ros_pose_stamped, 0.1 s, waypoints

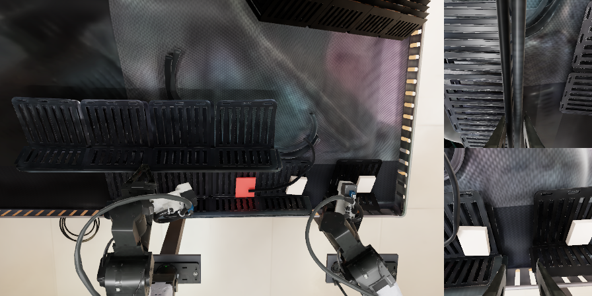R 276 -156 136, 38 -1 -92, -5 -100 -1, 32. L 397 313 305, 56 0 -83, -83 1 -56, 17. Camera 603 157 1126, -18 -1 -98, 0 -100 1
right_pose: {position: {x: 0.2759, y: -0.1560, z: 0.1359}, orientation: {x: -0.980, y: 0.026, z: -0.195, w: 0.002}}
right_gripper: {position: 0.0324}
left_pose: {position: {x: 0.3970, y: 0.3128, z: 0.3050}, orientation: {x: -0.674, y: 0.678, z: -0.206, w: 0.211}}
left_gripper: {position: 0.0170}

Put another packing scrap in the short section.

right_pose: {position: {x: 0.2662, y: -0.1051, z: 0.1224}, orientation: {x: -0.980, y: 0.059, z: -0.187, w: 0.014}}
right_gripper: {position: 0.0564}
left_pose: {position: {x: 0.3971, y: 0.3121, z: 0.3050}, orientation: {x: -0.674, y: 0.675, z: -0.207, w: 0.215}}
left_gripper: {position: 0.0000}
